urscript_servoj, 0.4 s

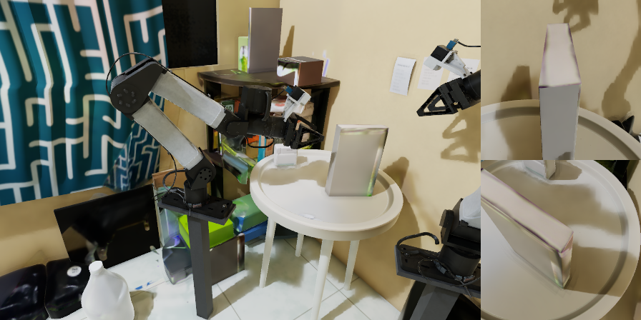R joints -7 63 78 -83 -43 -59, 210 -219 784, 35 65 -68, 87 -49 -2, 61. L joints -47 54 17 28 21 1, 180 30 693, 38 -92 -14, -92 -38 3, 74. Camera -563 -47 987, 82 33 -47, 38 -93 1
servoj([-0.1252, 1.1043, 1.3558, -1.4479, -0.7536, -1.0289]) # right
rq_move(92) # right
servoj([-0.8187, 0.9483, 0.3046, 0.4925, 0.3589, 0.0163]) # left
rq_move(54) # left

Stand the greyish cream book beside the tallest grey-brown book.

servoj([-0.8977, 1.0843, 0.2295, 0.7867, 0.2519, 0.0072]) # left
rq_move(53) # left
